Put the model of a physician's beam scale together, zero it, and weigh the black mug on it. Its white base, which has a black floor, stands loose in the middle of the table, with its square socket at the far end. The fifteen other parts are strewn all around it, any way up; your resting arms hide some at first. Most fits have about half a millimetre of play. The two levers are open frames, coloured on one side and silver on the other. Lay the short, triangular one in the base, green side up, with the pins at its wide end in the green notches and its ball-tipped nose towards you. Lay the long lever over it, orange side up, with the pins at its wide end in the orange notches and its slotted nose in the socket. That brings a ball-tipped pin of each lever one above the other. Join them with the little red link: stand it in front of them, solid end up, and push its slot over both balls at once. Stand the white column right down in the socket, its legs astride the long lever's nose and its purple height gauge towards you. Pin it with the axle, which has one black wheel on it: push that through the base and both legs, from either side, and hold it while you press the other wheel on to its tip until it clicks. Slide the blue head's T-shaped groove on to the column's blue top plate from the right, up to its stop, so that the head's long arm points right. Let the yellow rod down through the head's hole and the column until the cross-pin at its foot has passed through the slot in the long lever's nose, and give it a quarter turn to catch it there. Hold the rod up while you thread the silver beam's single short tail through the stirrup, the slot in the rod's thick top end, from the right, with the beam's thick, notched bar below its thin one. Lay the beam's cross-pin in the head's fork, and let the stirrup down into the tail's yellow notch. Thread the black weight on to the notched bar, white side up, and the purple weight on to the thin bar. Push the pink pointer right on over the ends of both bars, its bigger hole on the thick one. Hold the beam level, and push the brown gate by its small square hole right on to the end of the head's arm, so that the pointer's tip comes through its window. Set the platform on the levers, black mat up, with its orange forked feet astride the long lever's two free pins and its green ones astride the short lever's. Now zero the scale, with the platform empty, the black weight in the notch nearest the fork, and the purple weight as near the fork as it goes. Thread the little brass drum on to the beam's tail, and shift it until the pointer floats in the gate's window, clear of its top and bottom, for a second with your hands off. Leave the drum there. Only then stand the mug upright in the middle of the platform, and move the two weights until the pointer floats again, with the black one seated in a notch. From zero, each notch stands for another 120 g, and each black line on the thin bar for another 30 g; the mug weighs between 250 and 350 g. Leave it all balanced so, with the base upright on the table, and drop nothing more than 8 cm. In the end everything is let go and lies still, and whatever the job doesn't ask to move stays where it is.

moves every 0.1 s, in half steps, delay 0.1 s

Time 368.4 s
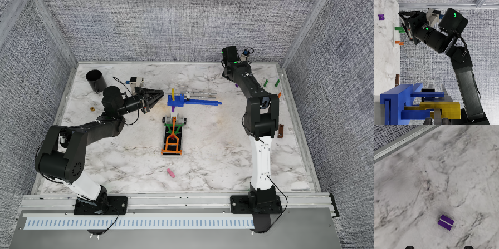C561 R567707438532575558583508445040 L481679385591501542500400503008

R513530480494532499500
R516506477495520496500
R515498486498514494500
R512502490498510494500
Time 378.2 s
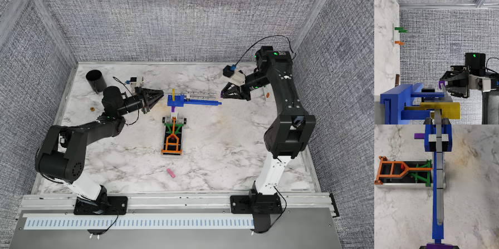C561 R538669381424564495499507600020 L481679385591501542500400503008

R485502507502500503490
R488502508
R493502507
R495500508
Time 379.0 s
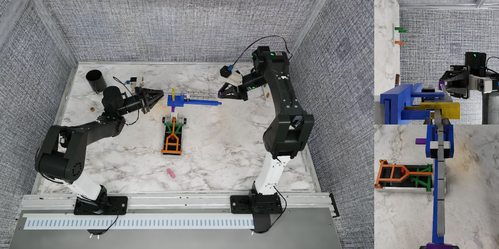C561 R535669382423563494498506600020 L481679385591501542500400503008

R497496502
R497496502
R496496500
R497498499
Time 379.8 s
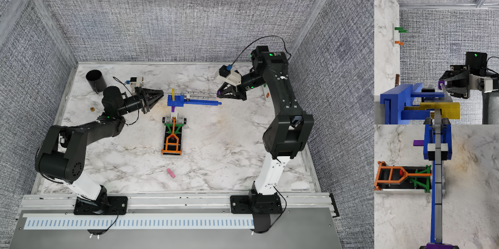C561 R534669382422563495499506600019 L481679385591501542500400503008

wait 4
R498500501
hold
hold
R497500502
hold
R497500502
R497500502
hold
R497500502
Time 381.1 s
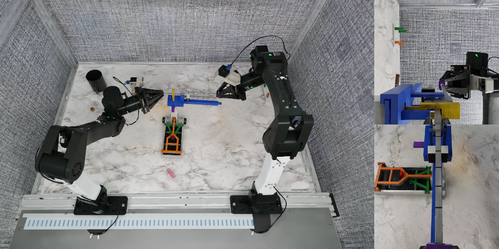C561 R534669382422563495498506600019 L481679385591501542500400503008

R497500502
R496500500
hold
R496500500
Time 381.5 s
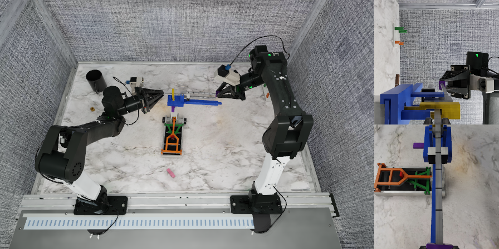C561 R533669382422563495499506600019 L481679385591501542500400503008

R496500500
R496500500
R497500499
R497500499
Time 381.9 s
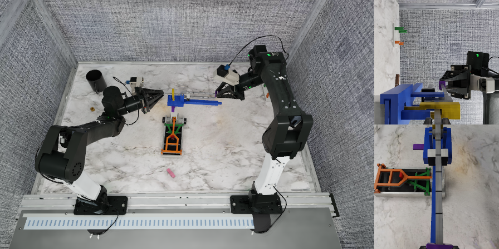C561 R532669382422563495498506600019 L481679385591501542500400503008

R496500500
R496500500
R494500499
R494500499498500501490
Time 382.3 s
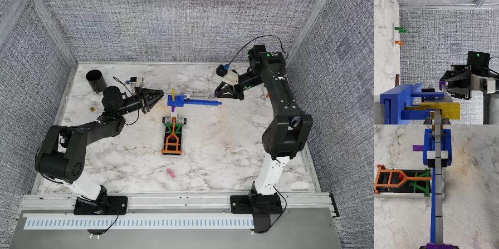C561 R532669382422563495498506600019 L481679385591501542500400503008

R493500500
R493500500
R491500501
R491500501
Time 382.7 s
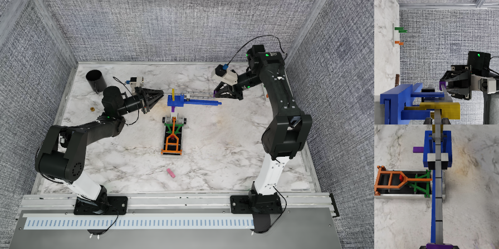C561 R531669382422563495498506600019 L481679385591501542500400503008

R491500501
R491500501
R490502499499500503490
R493502500
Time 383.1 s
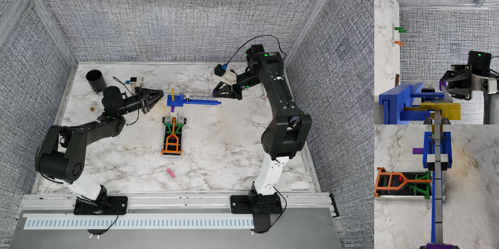C561 R530669382422563495499506600019 L481679385591501542500400503008

R493502500
R493500500
R493500500
R493500500
R494500499
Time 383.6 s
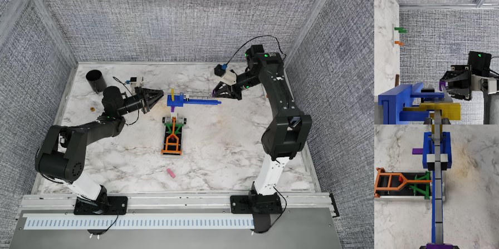C561 R530669382422563496499506600019 L480679386591501542500400502008

R494500499
R500500500500500500490
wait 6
R502498499
R504498500
R504498500
R504498500
R504498500
R504498500
R504498500
R504498500
R504498500
R504498500
R504498500
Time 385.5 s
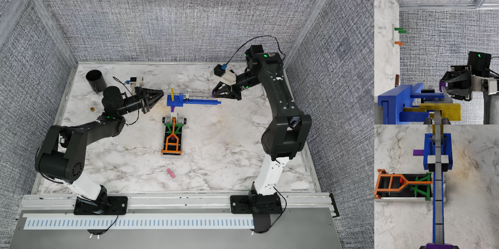C561 R529669382422562495499507600019 L480679386591501542500400502008

hold
hold
hold
hold
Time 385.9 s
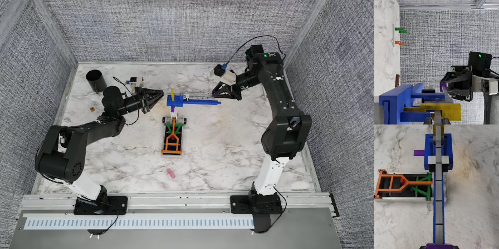C561 R530669382422562495499507600019 L480679386591502542500400503008

R500498500
hold
R500498500501500497490
hold
R500498500
hold
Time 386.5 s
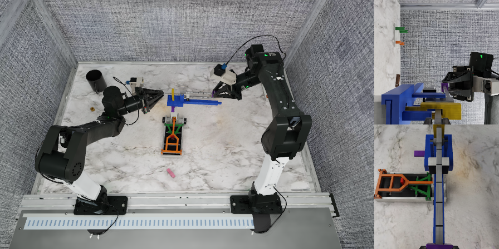C561 R530668382422562495499507600019 L480679386591502542501400503008

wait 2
L500496500
L500496500
hold
R497500502
R497500502
R494500502
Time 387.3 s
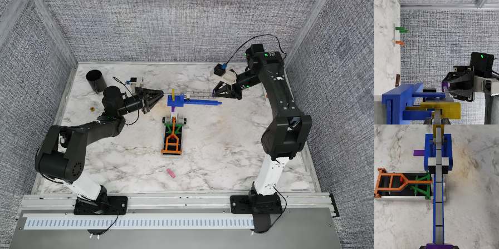C561 R530668382422563495499506600019 L480679386591502542501400503008

R494500502
R491500501
R491500501
R489500502
R491500504
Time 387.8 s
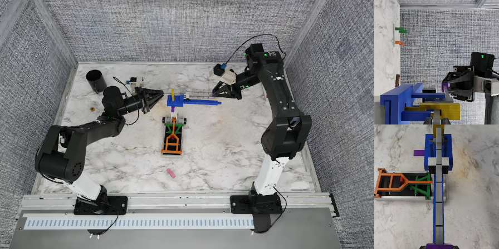C561 R529668382423563495499506600019 L480679386591502542501400503008

R491500504
R488500503
R486500504
R486500504500500500490
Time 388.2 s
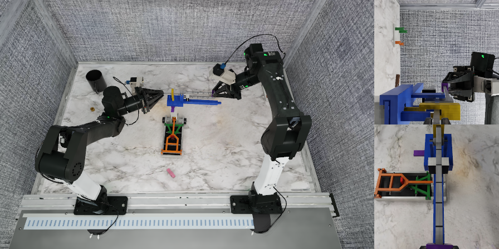C561 R529668382423563495499507600019 L480679386591502542500400503008

R483500504
R482500505
R482500505
R483500506
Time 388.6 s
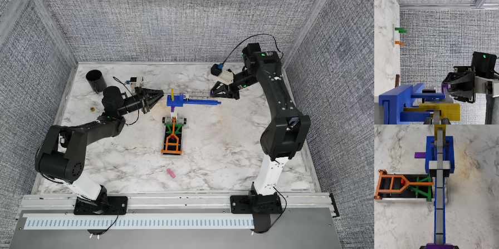C561 R527668382423564495499507600019 L480679386591502542500400503008

R484500508
R484500508
R484500508
R483500506
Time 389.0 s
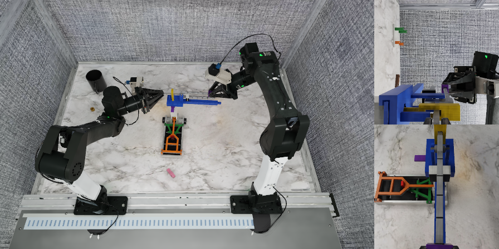C561 R525668382423564494499507600019 L480679386591502542500400503008

R483500506
R483500506
R487500506
R489500505
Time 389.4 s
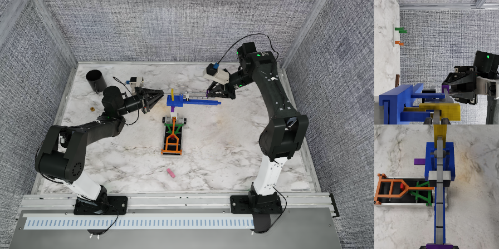C561 R524668382423564494499507600019 L480679386591502542500400503008

R492500505
R493500504
R493500504
R493500504
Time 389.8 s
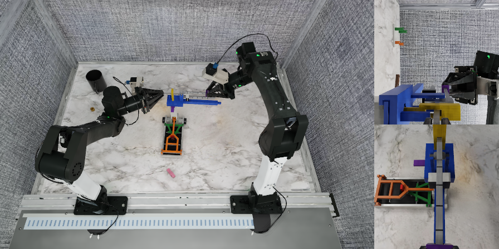C561 R523668382423564495499507600019 L480679386591502542500400503008

R495502503
R497502502
hold
hold
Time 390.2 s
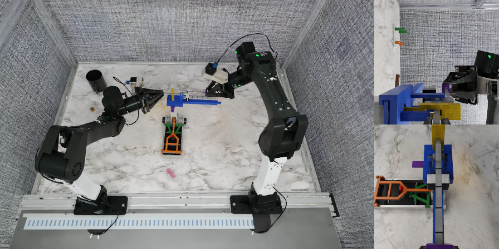C561 R523667382423564495500507600019 L480679386591502542500400503008

hold
R499502498
hold
hold
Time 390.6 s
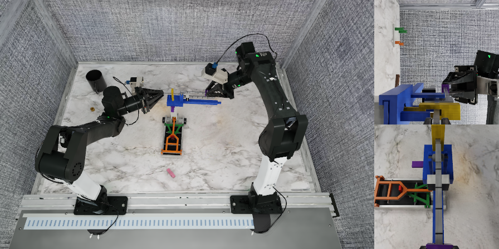C561 R523668382423564495499507600019 L480679386591502542500400503008

hold
R497500499
R496500500
R492500503
R491500504502500499490
R486500504
R484500505
R487502506
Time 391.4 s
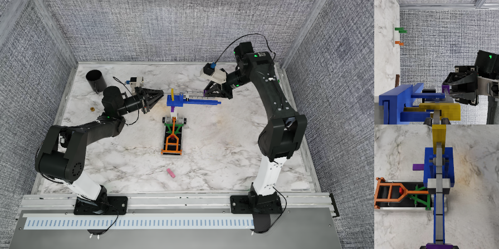C561 R521668382423564495499507600019 L480679386591502542500400503008

R487502506
R484502505
R486502504
R484502505
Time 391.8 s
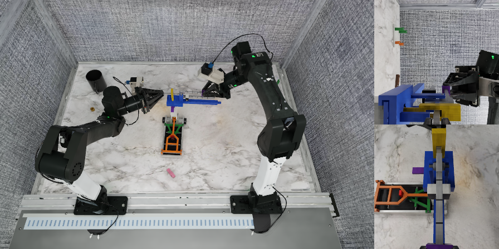C561 R519668382423564495499507600019 L480679386591502542500400503008

R483502506
R484502505
R484502505
R483502506
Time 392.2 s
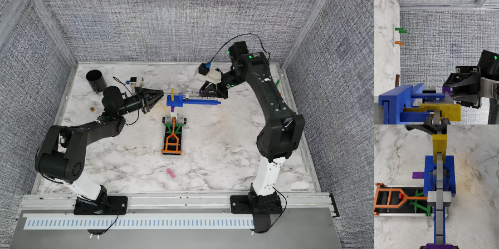C561 R517667382423564495499507600019 L480679386591502542500400503008

R485502507
R483502506
R481502507
R484502508
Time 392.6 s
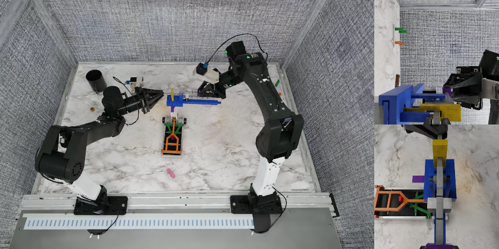C561 R515667382423564495499507600019 L480679386591502542500400503008

R481502507
R481502507
R482502509
R482502509
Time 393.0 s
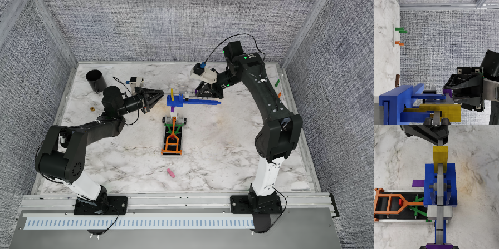C561 R513667382424564495500507600019 L480679386591502542500400503008

R479502509
R482502509
R478502510
R478502510
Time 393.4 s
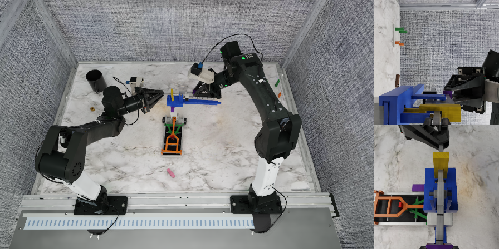C561 R511667382424564495500507600019 L480679386591502542500400503008

R479502511
R479500511
R476500511
R477500512
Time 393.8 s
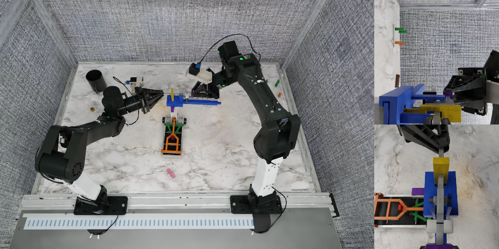C561 R509667382424565495500507600019 L480679386591502542500400503008

R474500512
R473502510
R475502509
R478502510
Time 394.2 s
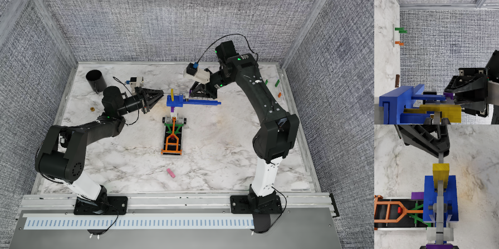C561 R507667382424565496501507600019 L480679386591502542500400503008

R480502510
R482502509
R483502511
R483502511
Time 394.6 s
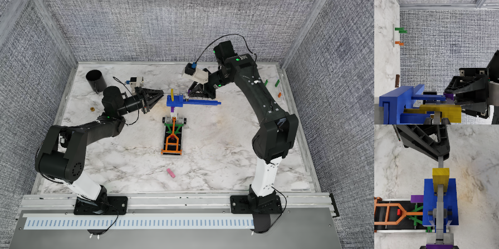C561 R506667382424565496501507600019 L480679386591502542500400503008

R483502511
R483502511
R482500509
R483500511
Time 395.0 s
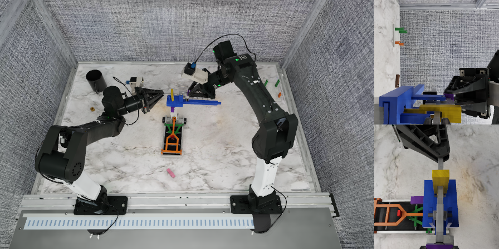C561 R505667382424565496501507600019 L480679386591502542500400503008

R487500509
R491500508
R493500507
R494500509
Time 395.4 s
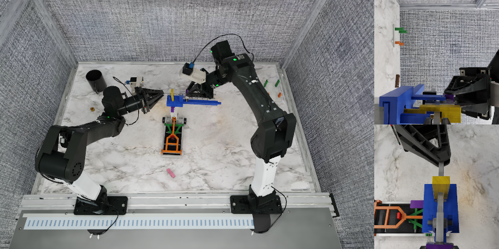C561 R504668382424565495500507600019 L480679386591502542500400503008

R494500509
R494500509
R494500509
R495500508
R497500507
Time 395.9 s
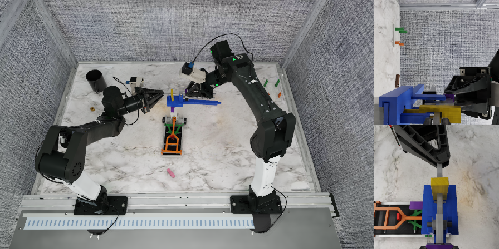C561 R504668382424565495500507600019 L480679386591502542500400503008

R496500505
R498500504
R498500504
hold
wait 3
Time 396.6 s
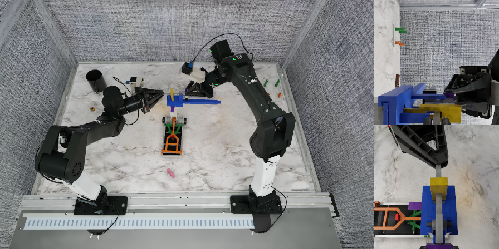C561 R503667383424565495500507600019 L480679386591502542500400503008

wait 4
R500500500
R502500499
hold
R502500499499500503506
hold
R502502499498500501514
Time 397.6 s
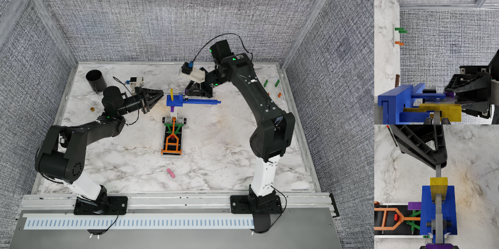C561 R503667383424565496500506600019 L480679386591502542500400503008

hold
R505504497498500501495
R510510493495502496487
R512512492494502494492
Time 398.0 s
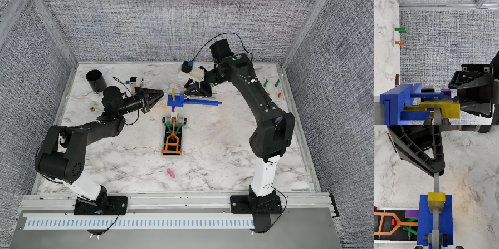C561 R502666384422562496498504600023 L480679386591501542500400503008

R513508494496502493500
R513508494496502493500
R510508493496502493500
R508508495498502494525
R507506496498502494525
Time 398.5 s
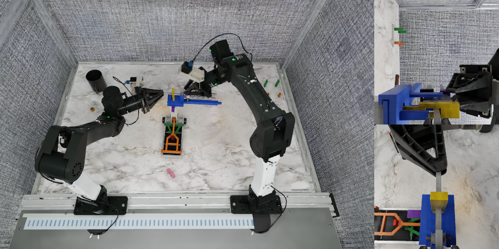C561 R502667383422562495498506600025 L480679386591501542500400502008

R506504498500502496514
R501494502
R498492504
R498490504
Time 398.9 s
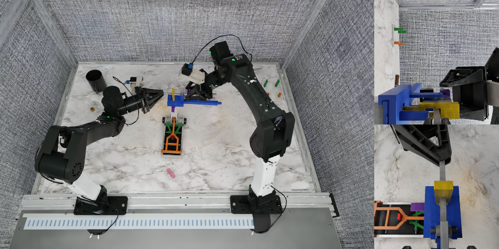C561 R503669382424565494499509600044 L480679386591501542500400502008

R498490504
R498490504
R498490504
R498490504
R498492504
R498492501
R498492501
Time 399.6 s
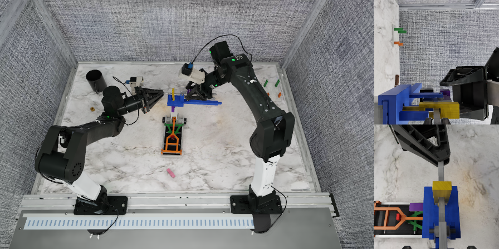C561 R503669383424565495499508600044 L480679386591501542500400502008

R500492500
R500494500
R499496498
hold
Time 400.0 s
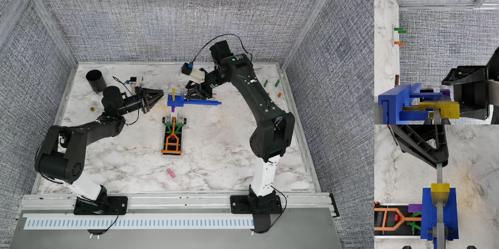C561 R503668383424564495499507600044 L480679386591501542500400502008

hold
R513492494498498501500
R524486489497498499500
R539472487
R551462486494500499500
R542454468492496498500
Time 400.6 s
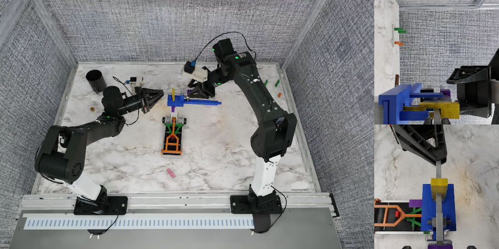C561 R506665383424565496500506600044 L480679386591501542500400502008

R527454449489494498500
R493462412486486493500
R472466383484480489500
R445492364484472479500
